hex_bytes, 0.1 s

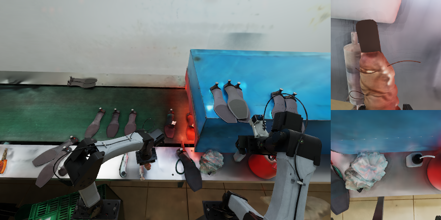R 360 542 294, 1 88 47, 100 0 -4, 92. L -81 792 319, -1 100 -2, 97 2 26, 33. Camera 856, 2 75 67, 100 -2 0

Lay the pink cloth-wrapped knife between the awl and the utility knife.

8008008008008008000007FF7FF80A800800800BF4
